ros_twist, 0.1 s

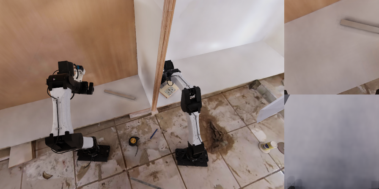R 550 -100 93, 43 38 -82, 68 -73 2, 88. L 274 347 316, 46 -2 -89, -2 -100 1, 95. Camera -184 4 992, 54 1 -84, 4 -100 1

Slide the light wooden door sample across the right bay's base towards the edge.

right_twist: {linear: {x: -0.086, y: -0.067, z: 0.006}, angular: {x: -0.18, y: 0.20, z: 0.00}}
right_gripper: {position: 0.088}
left_twist: {linear: {x: 0.000, y: 0.000, z: 0.000}, angular: {x: 0.00, y: 0.00, z: 0.00}}
left_gripper: {position: 0.095}
